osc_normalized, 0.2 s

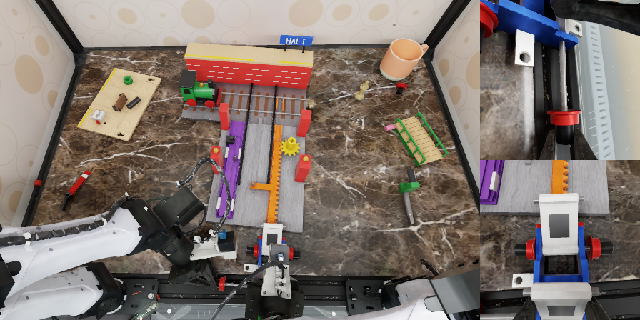R 36 -44 59, 59 -3 -80, -8 -100 -2, 43. L 32 87 29, -50 -54 -68, -82 5 57, 17. Camera -3 5 702, 43 3 -90, 1 -100 -3

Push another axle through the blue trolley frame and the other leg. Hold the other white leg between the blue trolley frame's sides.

[0.000, -0.009, -0.003, -0.014, 0.003, 0.000, 1.00, 0.000, -0.030, -0.001, 0.000, 0.000, 0.000, 1.00]
